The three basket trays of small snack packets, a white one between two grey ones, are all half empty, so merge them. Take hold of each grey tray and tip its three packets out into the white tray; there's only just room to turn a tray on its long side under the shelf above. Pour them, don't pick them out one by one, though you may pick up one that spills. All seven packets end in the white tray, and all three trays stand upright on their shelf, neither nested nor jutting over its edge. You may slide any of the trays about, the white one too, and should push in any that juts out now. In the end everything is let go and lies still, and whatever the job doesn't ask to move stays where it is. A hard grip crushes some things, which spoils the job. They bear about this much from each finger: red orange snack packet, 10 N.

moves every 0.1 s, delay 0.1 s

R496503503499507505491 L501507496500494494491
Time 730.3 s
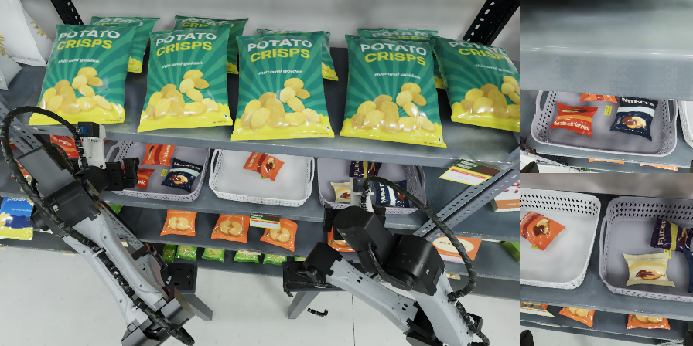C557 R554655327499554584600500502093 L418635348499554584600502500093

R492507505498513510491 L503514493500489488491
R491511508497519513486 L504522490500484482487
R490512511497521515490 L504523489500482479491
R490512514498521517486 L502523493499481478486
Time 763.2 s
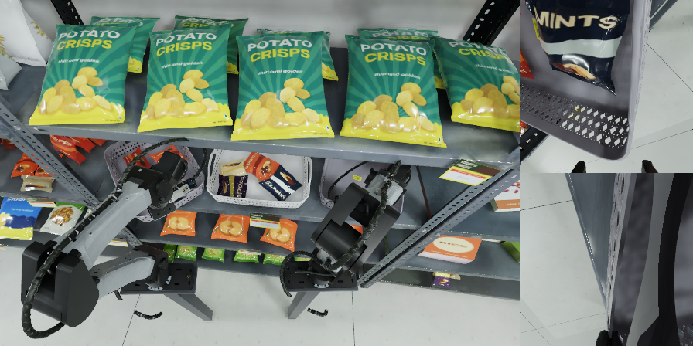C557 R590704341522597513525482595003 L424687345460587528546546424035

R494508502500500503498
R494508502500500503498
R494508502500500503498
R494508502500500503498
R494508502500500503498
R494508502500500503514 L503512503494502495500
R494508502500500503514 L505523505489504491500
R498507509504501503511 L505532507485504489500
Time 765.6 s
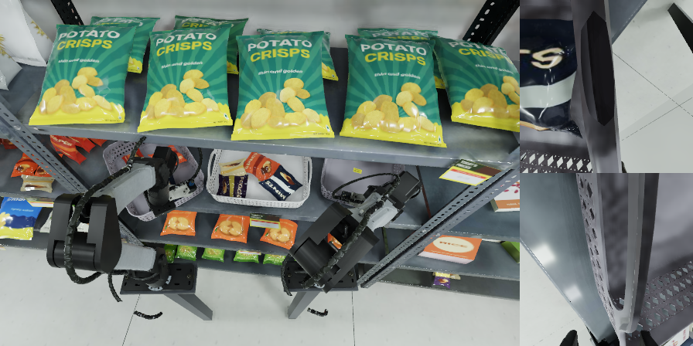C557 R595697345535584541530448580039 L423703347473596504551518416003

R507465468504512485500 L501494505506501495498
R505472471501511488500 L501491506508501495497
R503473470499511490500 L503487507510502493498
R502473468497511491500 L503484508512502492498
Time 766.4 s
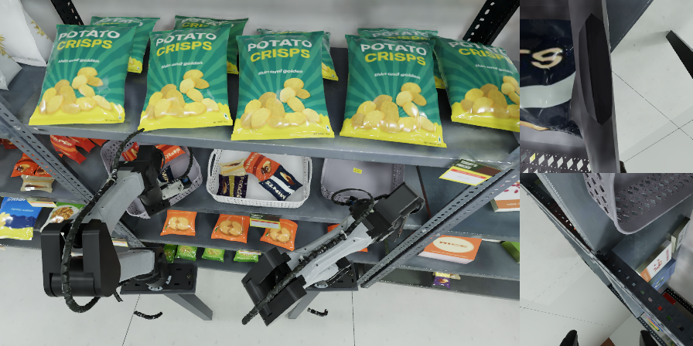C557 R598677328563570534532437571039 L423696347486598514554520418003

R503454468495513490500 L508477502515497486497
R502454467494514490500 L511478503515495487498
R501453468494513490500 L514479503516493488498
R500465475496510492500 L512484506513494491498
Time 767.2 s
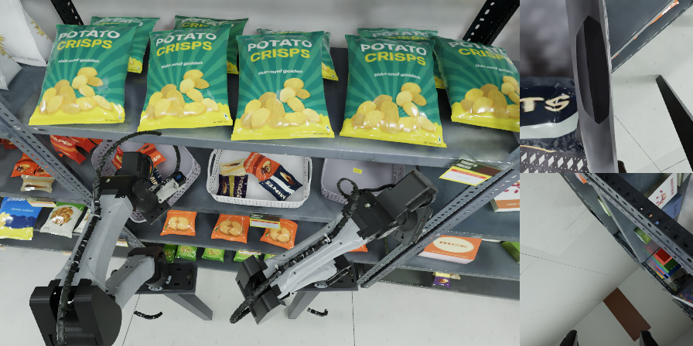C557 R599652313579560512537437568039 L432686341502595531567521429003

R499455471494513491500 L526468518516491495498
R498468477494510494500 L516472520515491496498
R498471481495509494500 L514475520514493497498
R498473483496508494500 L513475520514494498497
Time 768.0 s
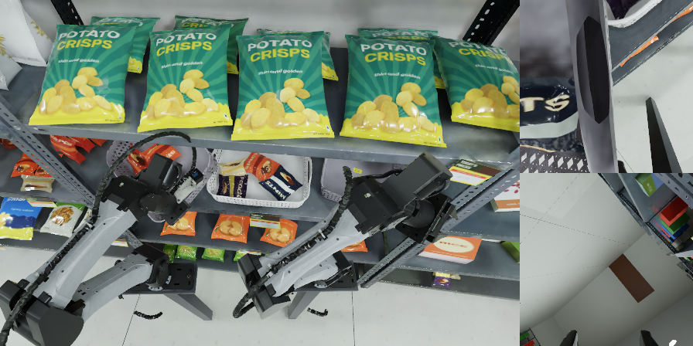C557 R599635305585552496541438567039 L446680339508593536570521432003

R498479490499505495500 L508478520513498499498
R499480490499505495500 L508478520513498499498
R499480489499505494500 L508478520513498499498
R498481490500504494500 L507479520513498499498
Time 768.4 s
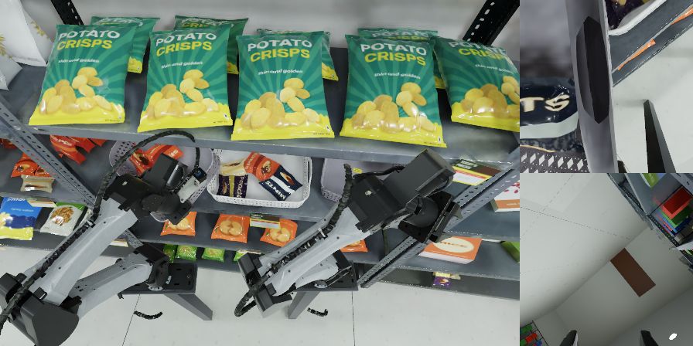C557 R599632303586551493542439567039 L449679339509593537571520432003

R498483491500504495500 L505480520513498499498
R498484493500503495500 L502480520513498499498
R498486494500503495500 L501480520513498499498
R499488494500503496500 L501481520513498500498
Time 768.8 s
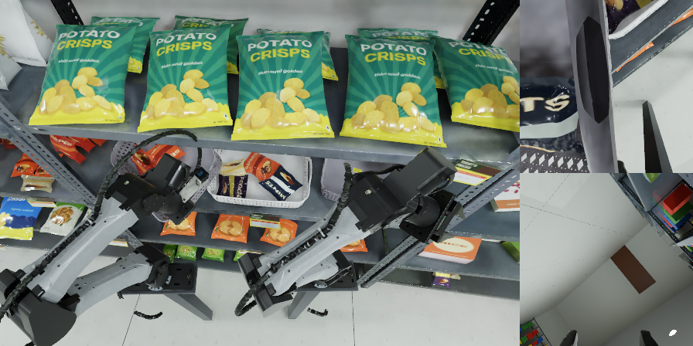C557 R599630302586550492542439567039 L450679339509592537571520432003

R499488494501502496500 L501481520513499500497
R499488495501502496500 L501481520513499500498
R498487496501502495500 L501481520513499500498
R498487496501501495500 L501481520513499500498
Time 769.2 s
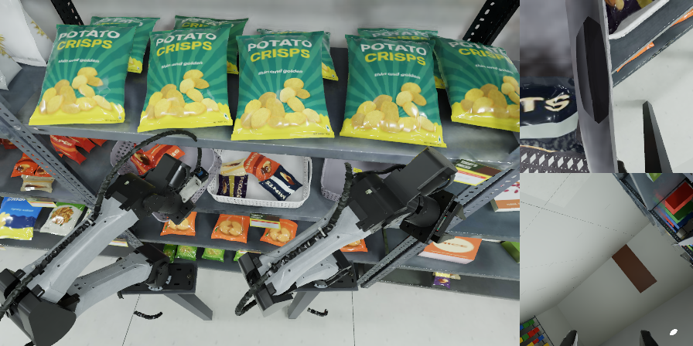C557 R599630302586550491543439567039 L450679339509592537571520433003

R498487495501502495500 L501481520513499500498
R498487495501502495500 L501481520513499499498
R498487496501502495500 L501481520512499499498
R498488495501502495500 L502481520512499499498
R498488495501502495500 L502481519512499499498
R498488495502502496500 L502481519512499499497
R498488495502502496500 L502481519512499499498
R498488495502502496500 L502481520513499499498
R498487497502501495500 L502481519512499499498
R498487497502501495500 L502483518512499499498
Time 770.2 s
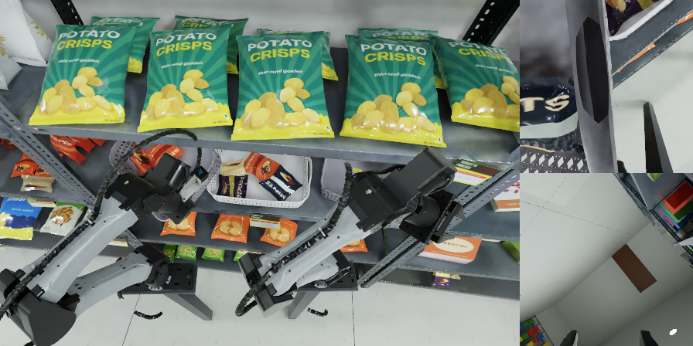C557 R599630302586550491543439567039 L450678340509592538571521433003

R498487497502501495500 L502484517511499499498
R499487496502501495500 L502485517511499499498
R498487496502502495500 L502485517511499499497
R499488497502501496500 L502485516510499499497
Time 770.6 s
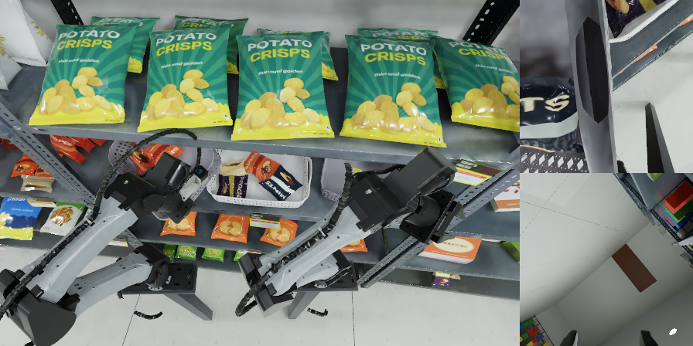C557 R599630302586550490543439567039 L450678340508592539572522434003

R499488497502501496500 L502485516510500499498
R499489496501501496500 L502485516510500499497
R499491498501501496500 L502486516510500499497
R499491498501500496500 L502486516510500499498
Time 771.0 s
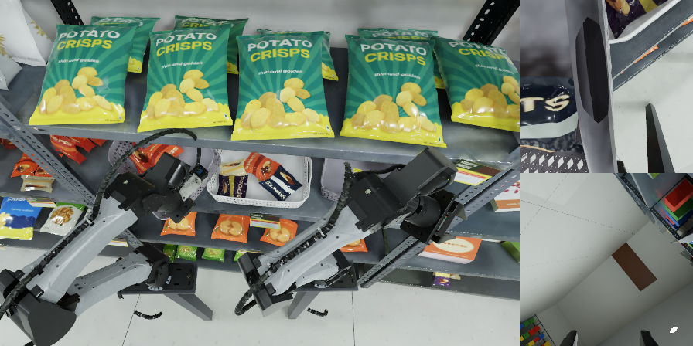C557 R599629302586550490543439567039 L450677340508592539572522434003

R499491498501501496500 L503486516510500499497
R499491497501501496500 L509482516511495497498
R499491498501501496500 L516478516511490495497
R499491497501501496500 L528472517512487493498
R499491497501501496500 L535470517513486492497
R499491497501501496500 L535471516513485493497
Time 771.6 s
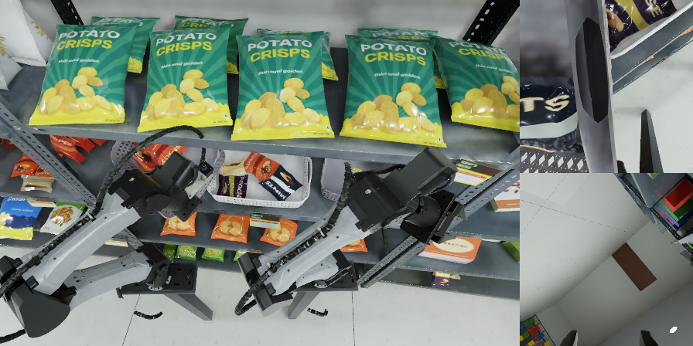C557 R599629302586550490543439567039 L456674341510590541575521437003

R499491497501501496500 L535474516512485493497
R499491497501501496500 L535475516512485494498
R499491497501501496500 L537476516513486495497
R499492498501501497500 L527480515512489496497
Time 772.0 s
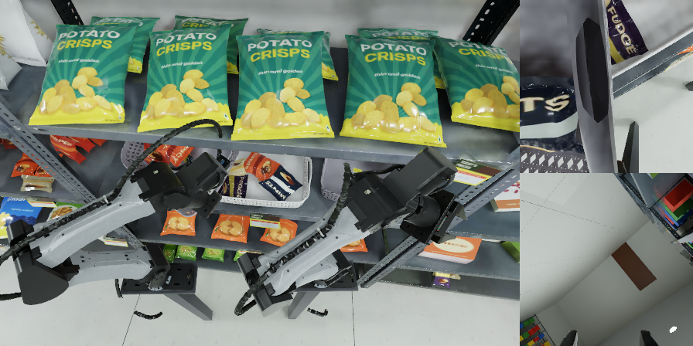C557 R598629301587549490542438567039 L470669341511589545580519443003

R500494499 L527482515512490496498
R500496499 L529483514512490497498
R501498499 L536483514513490498497
L528486513512492498497
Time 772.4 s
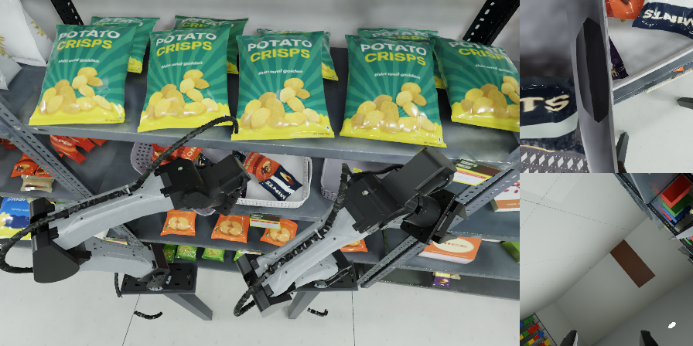C557 R598628301587548490542437566039 L482667342511587548584517449003

L526487515513491498498
L527486516513491498498
L534485517515491498498
L526487514513493499497
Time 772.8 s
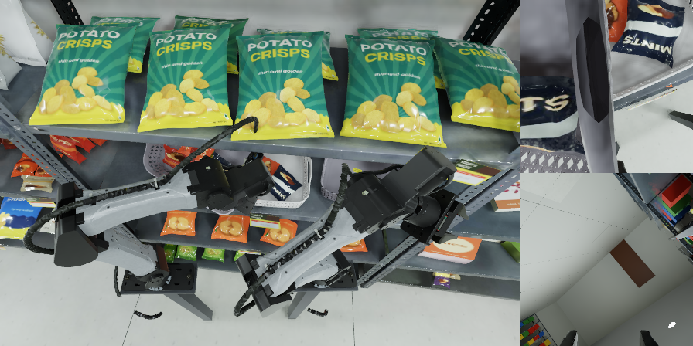C557 R598627301588547490541437566039 L494665342512584552588516455003

L525489515514493499497
L526489518516492499497
L534489520518491499497
L526489518516493499498
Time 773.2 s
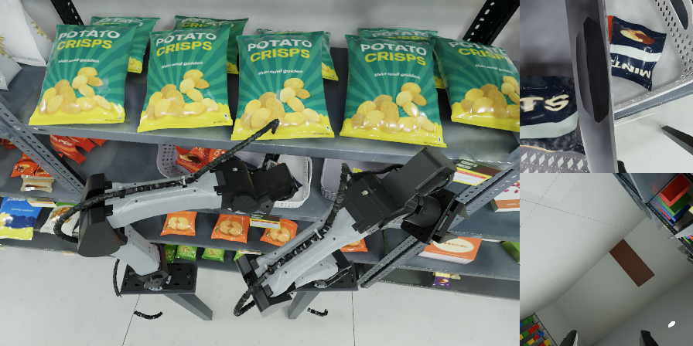C557 R598627301588547490541437566039 L505665344512581557590515460003

L526488520517493498497
L525488522519493499498
L532489524521493499498
L523491520519495501497
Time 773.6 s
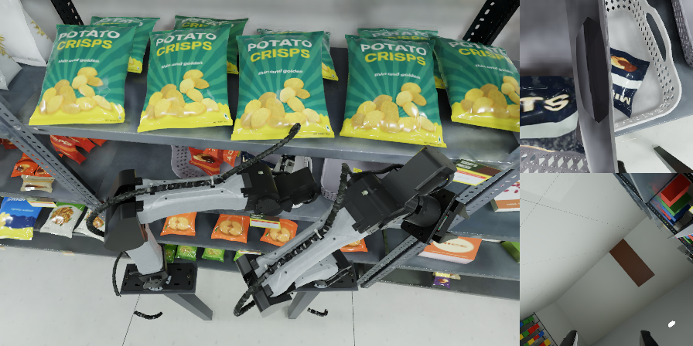C557 R598627301588547490541437566039 L517666347512575564593514466003

L523489522520496500497
L523486526522495500498
L528485529524495500497
L529488533525495500497
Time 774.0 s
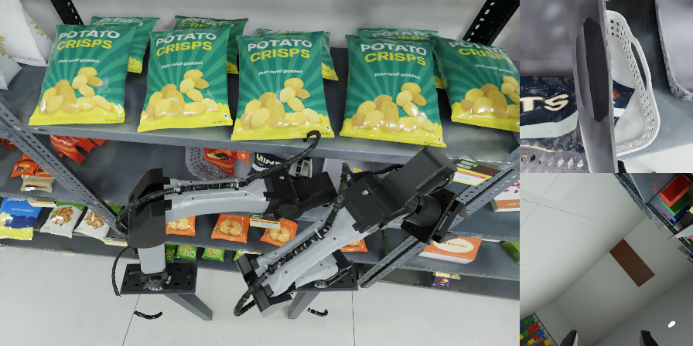C557 R598627301588547490541437566039 L528667351514568572595512471003

L527488537526495500498
L520485535524495501498
L517485539523494501498
L514485546523493501497
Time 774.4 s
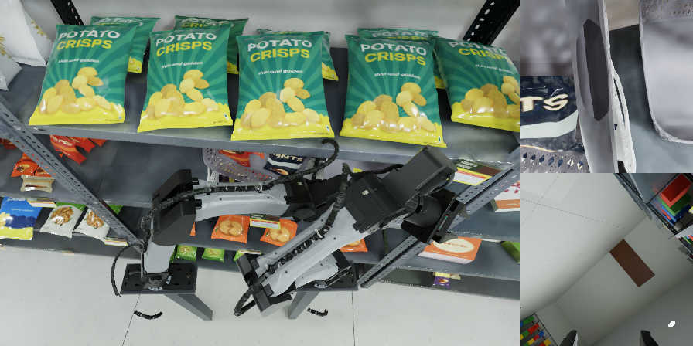C557 R598627301588547490541437566039 L539669358515556581596511474003

L510485545522493502498
L507484548521492503498
L507483548520492502498
L506482544518493501498
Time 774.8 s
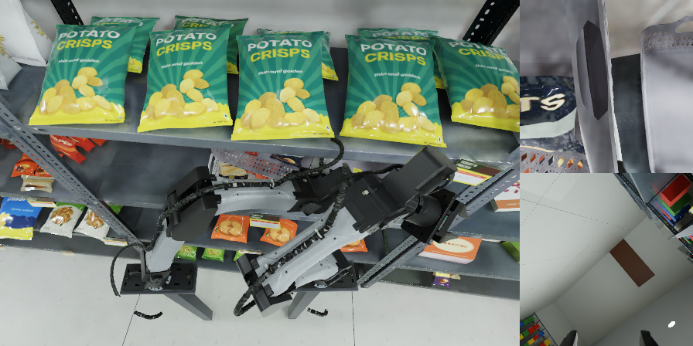C557 R598627301588547490541437566039 L545671370514545588597510479003

L502482545519493501498
L500482545519493501498
L500482542520494500497
L499482538520495501497
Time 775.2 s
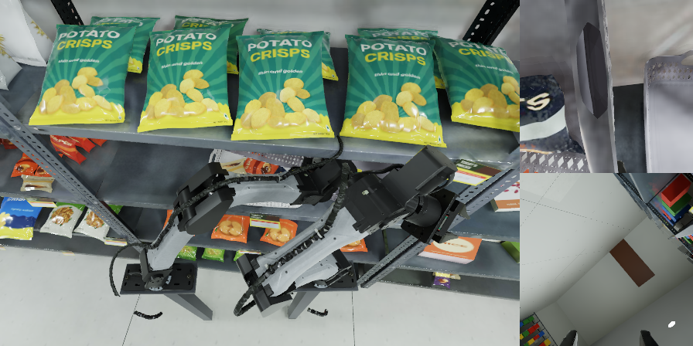C557 R598627301588547490541437566039 L548671383513533593598507484003

L498482530519496500497
L496483524518497501497
L495483518517497501497
L494483515516498501498
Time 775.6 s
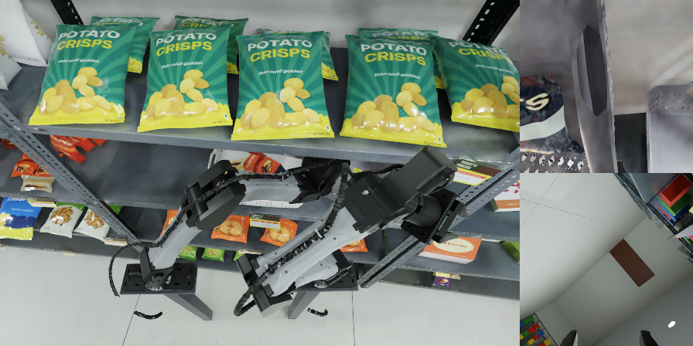C557 R598627301588547490541437566039 L550671391514520597599505485003

L494484511516499500498
L494484508516500500497
L495485504516501499497
L495486501516501499498
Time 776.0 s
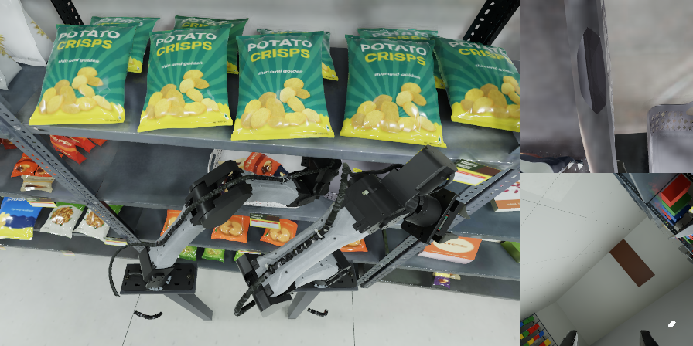C557 R598627301588547490541437566039 L550670394515508599599503485003

L496488497516502498498
L496489495516503498497
L496491492515504498497
L496493491514505499497
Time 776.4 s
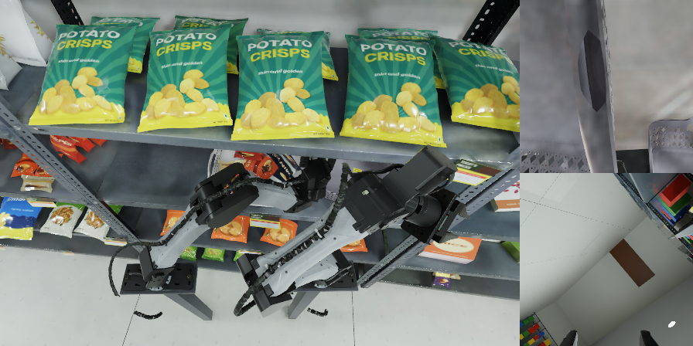C557 R598627301588547490541437566039 L549670394515496599599501485003

L498494491512505500498
L500496491511505501498
L502498491510506502498
L502501490510507503498
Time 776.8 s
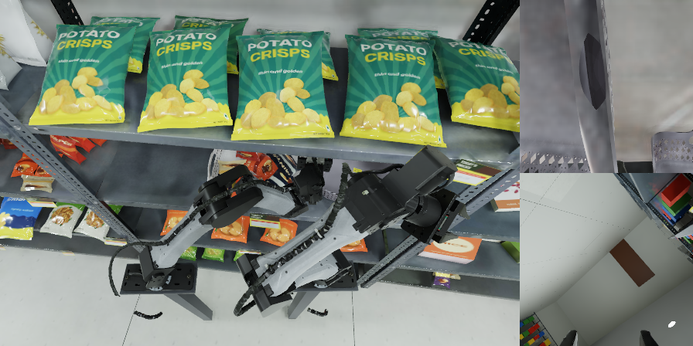C557 R598627301588547490541437566039 L547669392514487598599497485003

L503503489510507504498
L505504490508507505498
L506505492506507505498
L507505493505507506498
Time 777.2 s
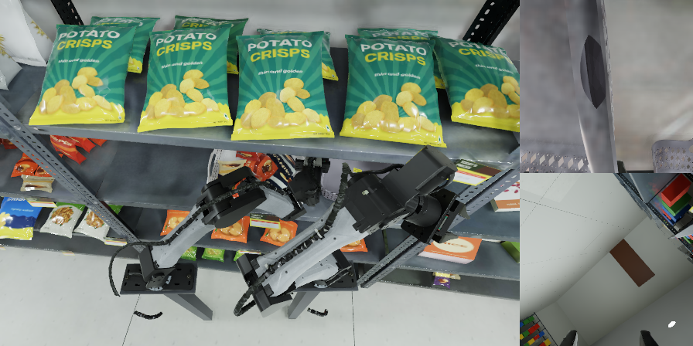C557 R598627301588547490541437566039 L545668391514481597599495485003

L508505493504507507498
L509506494503506508498
L509507494503506508498
L509507494503506508498
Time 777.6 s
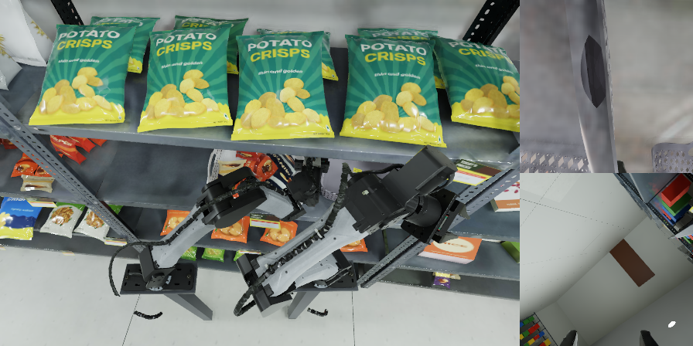C557 R598627301588547490541437566039 L545668391514480597599494484003

L509507494503506508498
L509507494503506508498
L509507494503506508498
L509506495503506507498
L509504496502505505498
L506501497502504503498
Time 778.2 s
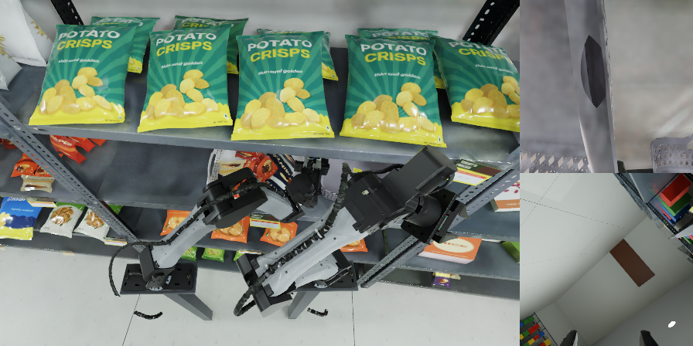C557 R598627301588547490541437566039 L546670390517479596598499482003

L505499498501503502498
L504498498501503502498
L504498498501503502498
L498504503496504503498
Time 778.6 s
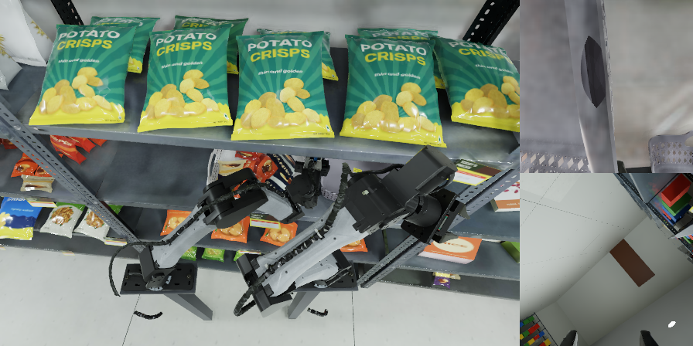C557 R598627301588547490541437566039 L546670390519479596598500481003

L492509508491505504498
L478505514488504505498
L467488521488503501498
L462474524490501498498
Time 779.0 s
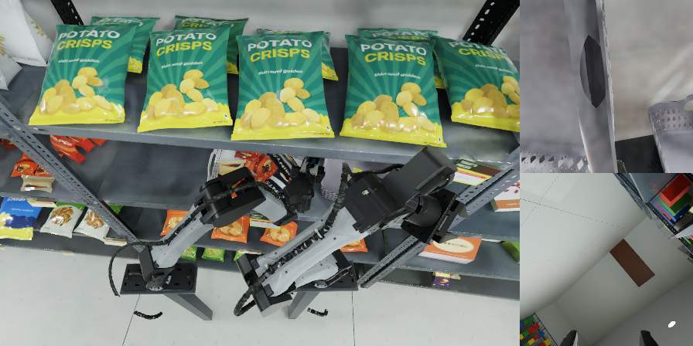C557 R598627301588547490541437566039 L543679390525491596596510475003

L460469523492501494498
L460474519494502494498
L461480517495503495498
L460481517496502494498
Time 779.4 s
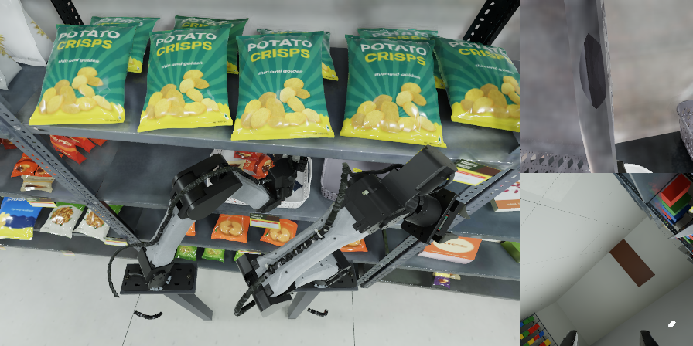C557 R598627301588547490541437566039 L530675397527499596596509473003

L458477517497501492498
L457473515498501491498
L457468516500499489498
L456467516501498487498
